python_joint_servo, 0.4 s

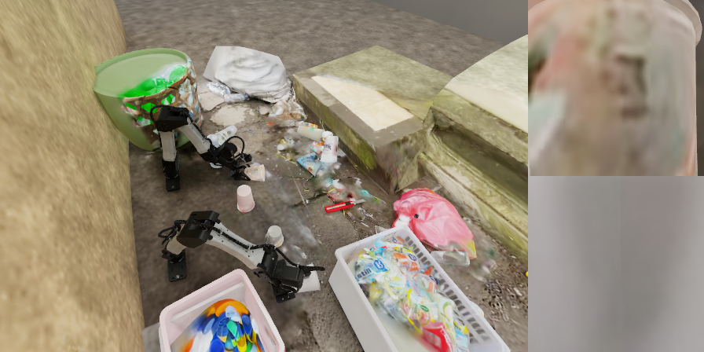R joints -33 122 88 -39 -9 -29, 404 -461 31, 32 -2 -95, -5 -100 1, 94. L joints -13 102 34 30 6 4, 396 120 30, 74 -27 -62, -35 -94 0, 69. Camera 251 -718 1034, 17 62 -77, 96 -27 0
right.servo_j([-0.576, 2.135, 1.531, -0.681, -0.155, -0.505])
right.gripper.move(0.094)
left.servo_j([-0.232, 1.778, 0.590, 0.519, 0.102, 0.077])
left.gripper.move(0.069)

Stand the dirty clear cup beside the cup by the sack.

left.gripper.move(0.060)
